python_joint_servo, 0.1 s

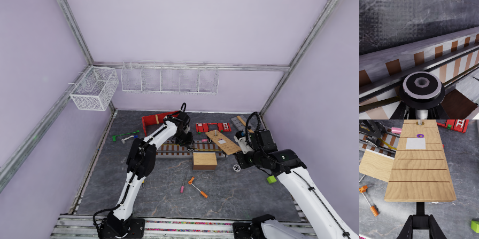R joints 16 67 69 -62 -2 -5, 268 -222 217, 46 17 -87, 35 -94 0, 20. L joints -29 137 118 -58 27 -27, 415 -9 62, -3 -49 -87, -7 -87 49, 26. Camera -51 50 859, 64 1 -77, 3 -100 1
right.servo_j([0.278, 1.172, 1.202, -1.090, -0.032, -0.084])
right.gripper.move(0.020)
left.servo_j([-0.507, 2.383, 2.062, -1.014, 0.463, -0.473])
left.gripper.move(0.026)

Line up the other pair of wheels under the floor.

right.gripper.move(0.000)
left.servo_j([-0.506, 2.385, 2.070, -1.021, 0.468, -0.467])
left.gripper.move(0.000)
